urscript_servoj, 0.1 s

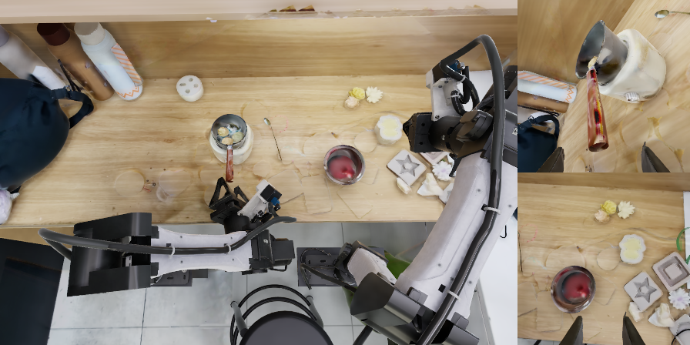R joints -31 70 82 -73 -19 -30, 257 -338 274, 58 4 -81, 7 -100 0, 29. L joints -84 99 53 -66 -71 -53, 181 38 124, 93 21 -29, -13 -55 -82, 55. Camera -22 -38 796, 34 1 -94, 0 -100 -1
servoj([-0.5481, 1.2134, 1.4362, -1.2770, -0.3354, -0.5211]) # right
rq_move(175) # right
servoj([-1.4732, 1.7288, 0.9166, -1.1468, -1.2428, -0.9251]) # left
rq_move(101) # left

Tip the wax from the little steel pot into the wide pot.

rq_move(173) # right
servoj([-1.3797, 1.8018, 1.0027, -1.1873, -1.2389, -0.9538]) # left
rq_move(103) # left
